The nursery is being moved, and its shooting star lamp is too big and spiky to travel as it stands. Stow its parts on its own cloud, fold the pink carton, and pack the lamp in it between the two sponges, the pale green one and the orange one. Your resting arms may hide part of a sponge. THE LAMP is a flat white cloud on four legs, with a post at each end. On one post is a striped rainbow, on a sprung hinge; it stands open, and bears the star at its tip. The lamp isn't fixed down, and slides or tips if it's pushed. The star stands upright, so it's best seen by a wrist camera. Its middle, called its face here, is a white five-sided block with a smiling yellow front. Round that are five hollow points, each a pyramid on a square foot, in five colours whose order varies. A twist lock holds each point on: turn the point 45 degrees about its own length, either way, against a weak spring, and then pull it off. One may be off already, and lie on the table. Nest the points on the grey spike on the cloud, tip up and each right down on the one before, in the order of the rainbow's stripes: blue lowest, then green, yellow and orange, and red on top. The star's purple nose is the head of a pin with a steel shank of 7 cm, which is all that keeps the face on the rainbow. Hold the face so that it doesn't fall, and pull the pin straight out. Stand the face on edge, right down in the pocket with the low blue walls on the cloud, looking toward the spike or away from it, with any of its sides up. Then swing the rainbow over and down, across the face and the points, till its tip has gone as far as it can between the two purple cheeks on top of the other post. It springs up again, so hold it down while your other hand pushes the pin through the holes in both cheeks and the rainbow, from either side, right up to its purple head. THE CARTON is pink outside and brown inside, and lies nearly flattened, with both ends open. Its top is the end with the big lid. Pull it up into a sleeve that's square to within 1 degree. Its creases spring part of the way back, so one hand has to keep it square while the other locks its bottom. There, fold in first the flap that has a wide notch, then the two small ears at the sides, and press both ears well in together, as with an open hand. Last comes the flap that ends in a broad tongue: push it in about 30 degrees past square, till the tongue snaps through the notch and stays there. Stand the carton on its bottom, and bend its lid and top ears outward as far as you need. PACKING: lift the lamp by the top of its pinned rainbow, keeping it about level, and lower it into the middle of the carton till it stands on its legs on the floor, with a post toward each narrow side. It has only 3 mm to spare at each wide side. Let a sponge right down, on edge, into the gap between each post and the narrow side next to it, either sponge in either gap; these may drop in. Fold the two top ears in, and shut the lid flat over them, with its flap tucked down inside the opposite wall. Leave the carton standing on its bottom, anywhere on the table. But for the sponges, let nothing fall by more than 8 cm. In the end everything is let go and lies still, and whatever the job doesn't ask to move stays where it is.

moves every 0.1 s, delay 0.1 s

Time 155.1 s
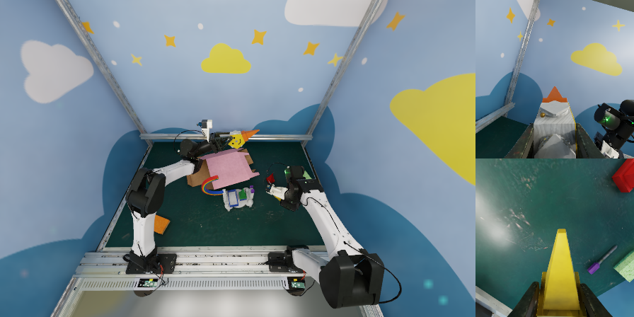C550 R559672328502596529548474583038 L496616378591464520508468406038

R471466516521514522500
R469465518521514522500
R467463519522514523500
R466463519522514524500
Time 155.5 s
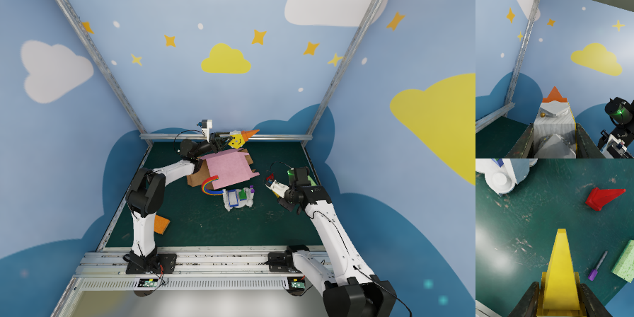C550 R553665329492590543561471573038 L496616378591464520508468406038

R465462520523515524500
R464462522524515524500
R463462524524516524500
R464463526525517525500
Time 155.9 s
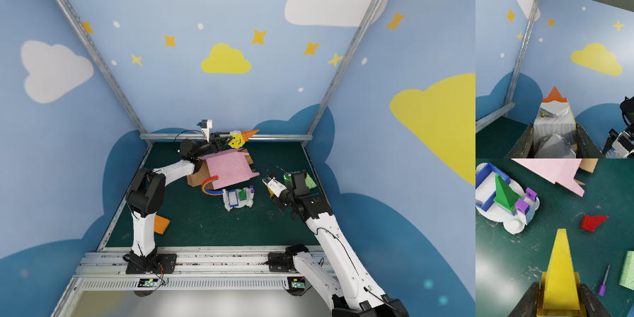C550 R543659330481580557573473563038 L496616378591464520508468406038

R465463527526518525500
R465466528527519526500
R464466530528520527500
R464468531529520528500
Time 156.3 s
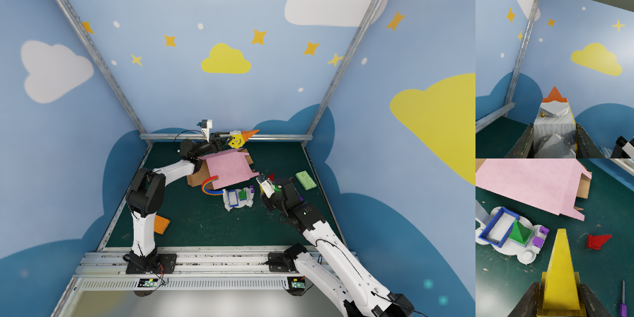C550 R532659332476568570583476551038 L496616378591464520508468406038

R464468531530521529500
R465470531530520529500
R466470530529519529500
R469470528528519529500
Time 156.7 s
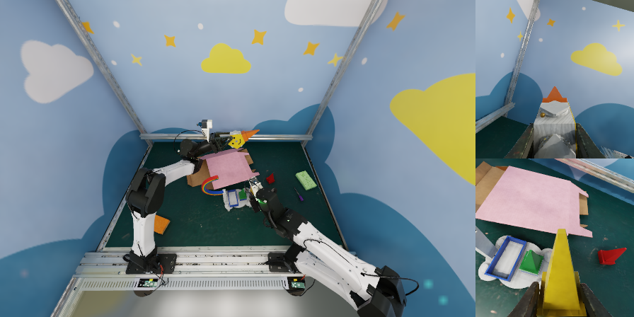C550 R521664336478553582590480538038 L496616378591464520508468406038

R471468526527517530500
R479464522524514527500
R484464518521512526500
R486465515519510524500
